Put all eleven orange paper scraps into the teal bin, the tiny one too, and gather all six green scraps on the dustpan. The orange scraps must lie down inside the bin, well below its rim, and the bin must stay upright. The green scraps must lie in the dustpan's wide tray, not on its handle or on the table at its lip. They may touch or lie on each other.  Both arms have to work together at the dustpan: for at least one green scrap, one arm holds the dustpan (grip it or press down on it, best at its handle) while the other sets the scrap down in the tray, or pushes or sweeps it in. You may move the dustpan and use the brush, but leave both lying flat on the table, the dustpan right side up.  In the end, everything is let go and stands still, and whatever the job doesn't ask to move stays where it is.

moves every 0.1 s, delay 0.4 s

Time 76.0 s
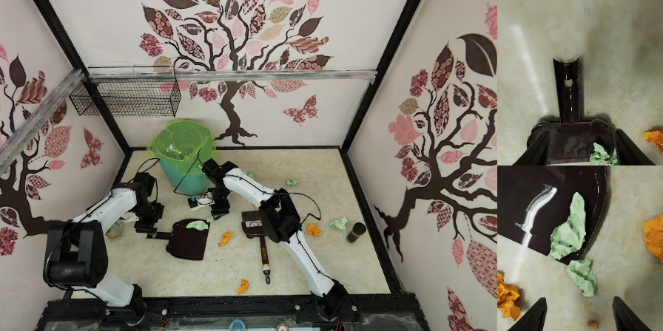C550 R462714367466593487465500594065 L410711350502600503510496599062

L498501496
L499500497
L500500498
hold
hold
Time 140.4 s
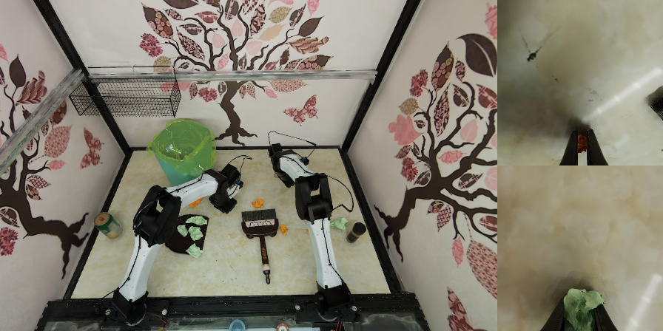C550 R550724413542588523551498414027 L474725376508599510577500436008

R500479498 L499472500503500498493
R499479500 L501473502504500498493
R499478502503500500490 L502472504504500497494
R499479502504500500490 L502472504505500497494
R499480503504500501490 L502475504505500497494
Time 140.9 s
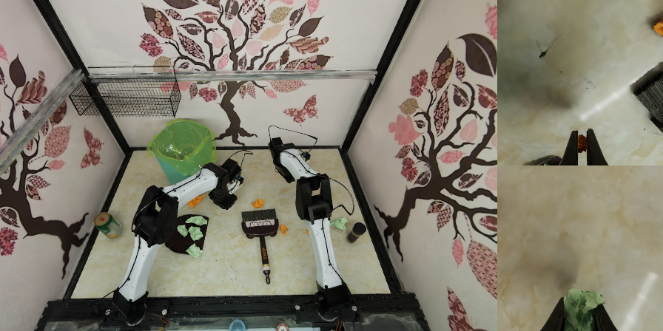C550 R550717413542588521551497414027 L474718376506599508577500436008

R499484502503500501490 L501483503503500498494
R499488501 L500495502
R499492501 L499504500
R499496501 L498508499
L499508499
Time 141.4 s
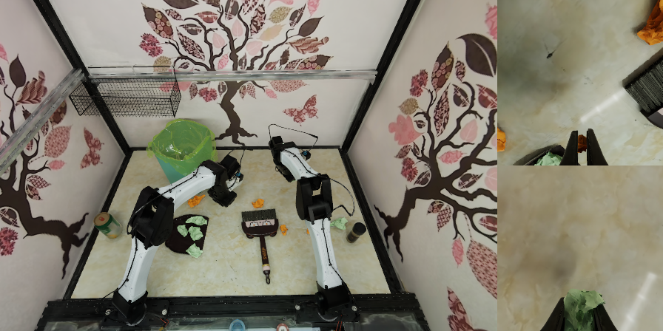C550 R550715413542588522551497414027 L474712377509599512577501436008

L499508499
L499507499
L499507499
L499507499
L499507499
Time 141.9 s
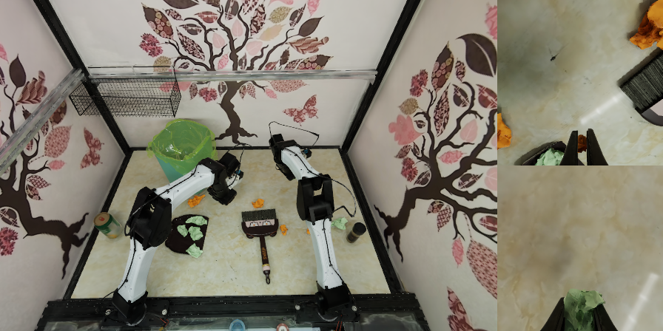C550 R550712413542588523551499414027 L475710377510599513577501436008

L499507499
L499505500
L500503500
hold
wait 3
R492499497498494501504 L500493502502501499504
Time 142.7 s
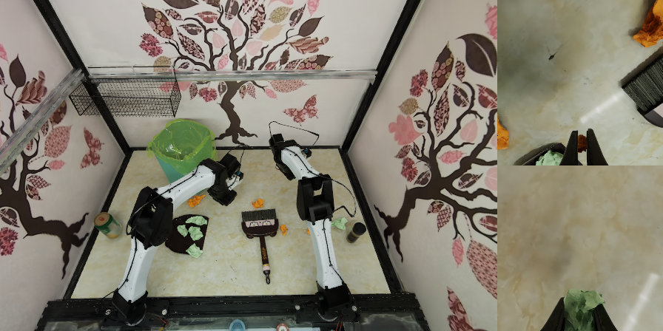C550 R550712413542588524551499414027 L475711377509599512577500436008

R485497493495489501500 L499486504504502499500
R466493485490475504500 L499465510509504497500
R449490476486462506500 L498444516514506495500
R434491468483451508500 L497418524521507492500
R428493465483445510500 L496395530526508489500
R428497464484442510500 L493384533530507489500
R429500464486441511500 L491385531531507490500
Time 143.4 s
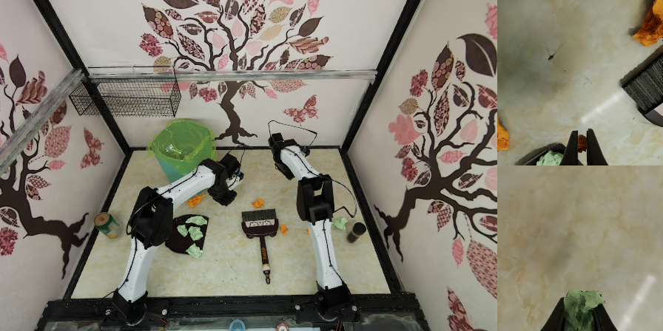C550 R546710412538589525559497420027 L475711377509599512576501435008

R429501465490440511500 L484394529530504493500
R427500466493439513500 L479400529529502494500
R426497466497439514500 L468408533528496495500
R425495466500439515500 L459412537527491495500
R425495466503439516500 L446426540524484496500
